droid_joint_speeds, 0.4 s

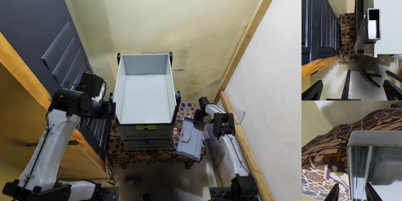R joints 0 183 145 -42 -10 110, 560 -292 27, 19 17 -97, -93 35 -12, 42. L joints -15 78 98 -84 -8 -14, 277 267 558, 45 2 -89, 1 -100 -2, 95. Camera -94 55 1103, 62 1 -78, 0 -100 -1

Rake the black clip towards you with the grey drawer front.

[0.00, -0.04, -0.09, 0.06, 0.00, 0.00, 1.00, 0.00, 0.00, 0.00, 0.00, 0.00, 0.00, 0.00]
